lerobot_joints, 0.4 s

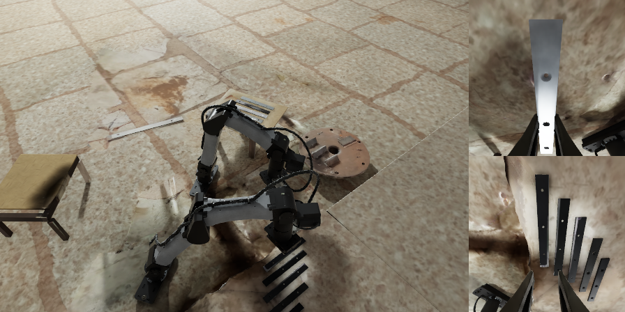R joints 20 127 134 -93 0 -35, 405 -82 189, 7 2 -100, 82 -57 5, 33. L joints -1 101 76 -67 0 46, 309 223 92, -4 0 -100, -73 -68 3, 21. Camera 408 -583 1112, -21 66 -72, 95 31 0
{"right_j1.pos": 20.4, "right_j2.pos": 126.6, "right_j3.pos": 134.4, "right_j4.pos": -93.4, "right_j5.pos": 0.4, "right_j6.pos": -35.1, "right_grip.pos": 35, "left_j1.pos": -1.1, "left_j2.pos": 101.3, "left_j3.pos": 75.8, "left_j4.pos": -66.8, "left_j5.pos": 0.2, "left_j6.pos": 45.8, "left_grip.pos": 22}

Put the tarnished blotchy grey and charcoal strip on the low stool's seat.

{"right_j1.pos": 20.4, "right_j2.pos": 126.6, "right_j3.pos": 134.4, "right_j4.pos": -93.5, "right_j5.pos": 0.4, "right_j6.pos": -35.1, "right_grip.pos": 35, "left_j1.pos": -0.8, "left_j2.pos": 99.9, "left_j3.pos": 77.7, "left_j4.pos": -69.1, "left_j5.pos": 0.1, "left_j6.pos": 47.7, "left_grip.pos": 0}
